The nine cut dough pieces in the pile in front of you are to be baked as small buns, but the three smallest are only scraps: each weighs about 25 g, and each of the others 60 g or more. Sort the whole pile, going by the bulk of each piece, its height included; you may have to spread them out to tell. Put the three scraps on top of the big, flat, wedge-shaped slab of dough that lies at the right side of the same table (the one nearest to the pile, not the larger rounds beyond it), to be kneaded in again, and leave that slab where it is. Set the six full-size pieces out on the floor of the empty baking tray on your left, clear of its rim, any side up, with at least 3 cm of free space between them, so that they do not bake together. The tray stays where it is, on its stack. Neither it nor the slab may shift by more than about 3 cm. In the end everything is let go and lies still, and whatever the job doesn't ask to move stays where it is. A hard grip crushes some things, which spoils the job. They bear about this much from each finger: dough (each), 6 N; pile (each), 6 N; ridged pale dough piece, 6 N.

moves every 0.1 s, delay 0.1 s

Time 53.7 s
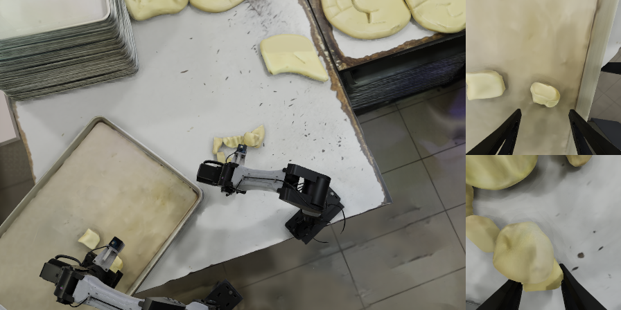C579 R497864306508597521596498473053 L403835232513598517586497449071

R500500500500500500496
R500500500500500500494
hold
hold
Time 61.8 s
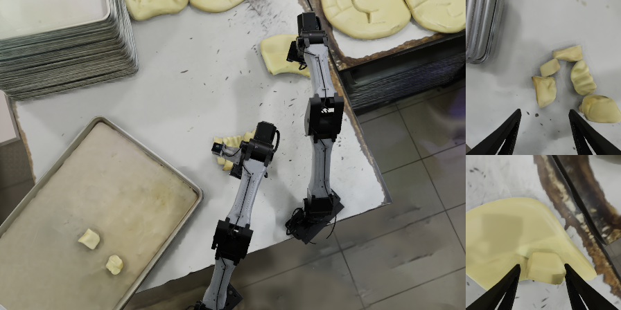C579 R556854410509597523596498472067 L500845311471595510529499596071

R498465497503500500500
R498464497504500500500
R498465498504500500500
R498466497504500500500
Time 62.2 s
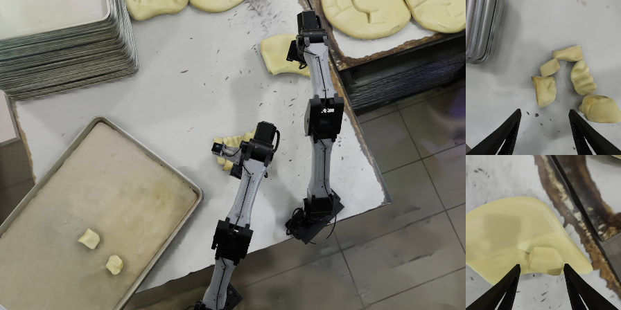C579 R556851409509597521596497473067 L500845311471595510529499596071

R498464498505500500500
R498466499505501500500
R498467500505501500500
R498468501505501500500
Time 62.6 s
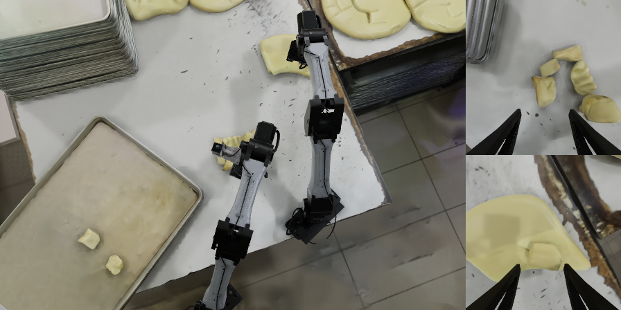C579 R556850408509597521596497473067 L500845311471595510529499596071

R498470500505501500500
R499472500505501500500
R499473500505501500500
R499475500504501500500
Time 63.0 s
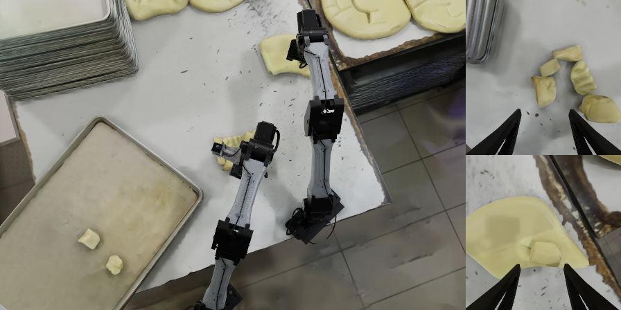C579 R556848408509597522596497473067 L500845311471595510529499596071

R500482500503501500500
R501492500
hold
R501505499
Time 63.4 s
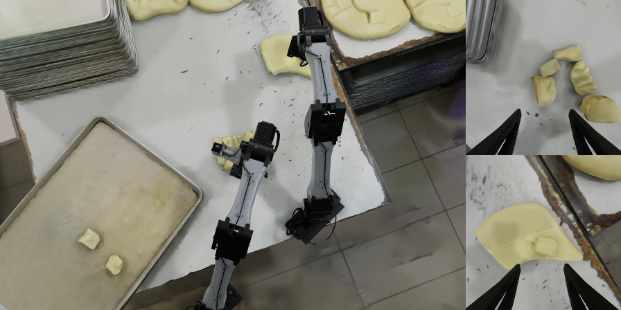C579 R555841408508596526596499472067 L500845311471595510529499596071

R501505500
R501505500
R501505500
R501504501
R501504501
R501504501
R501504501
R501504501
R501504501 L497507501
R500504501 L495513502
R500504500 L492523503
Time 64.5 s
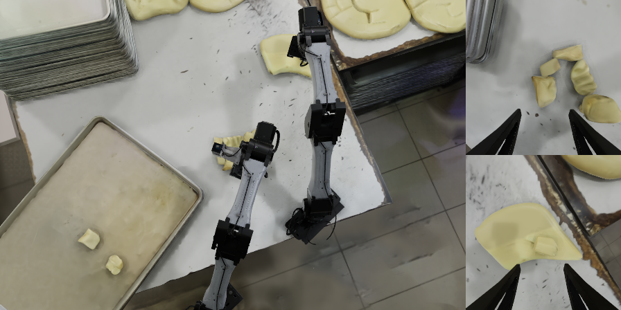C579 R556841408509596526596499472067 L500846311471595509529500596071

R500504500 L491525505
R500502500 L490523508
L490517511504500499500
L492510511505500499500
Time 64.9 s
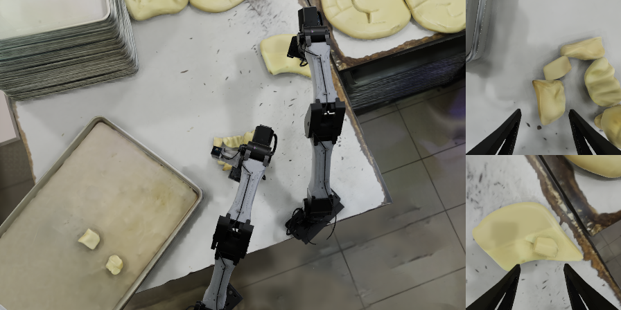C579 R556842408509596525596498472067 L498855310470595506530503595071

L493508509504500499500
L494507507503500499500
L493506507
L493505506
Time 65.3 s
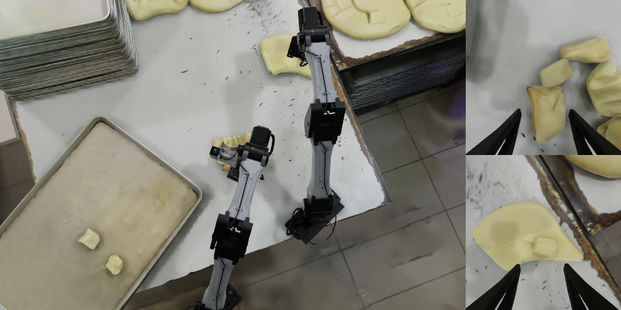C579 R556842408509596525596498472067 L497858311471595508530501596071

L493506505
L493507505
L492509504
L493507504
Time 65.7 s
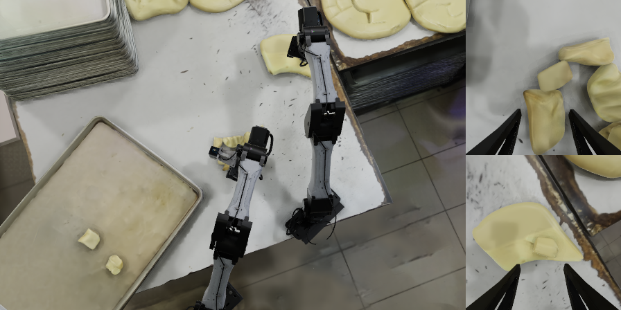C579 R556842408509596525596499472067 L497860312471595509529500596071

L493505503
L494503503
L495502502
L495502502
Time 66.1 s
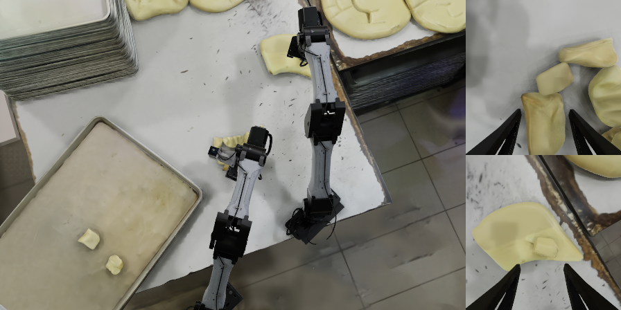C579 R556842408509596525596498472067 L496861313471595510529499596071

L494502501
L495501501
L497501501
L499499501
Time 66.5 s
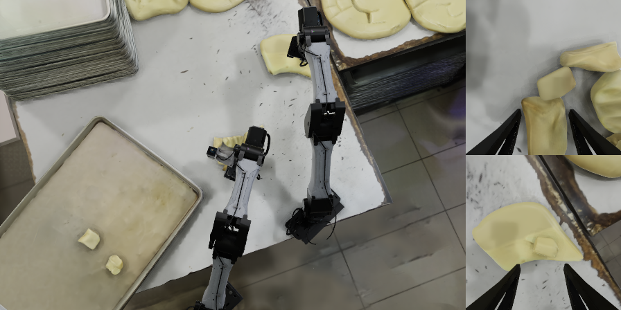C579 R556842408509596525596498472067 L495862313471595509529499596071

hold
hold
hold
hold
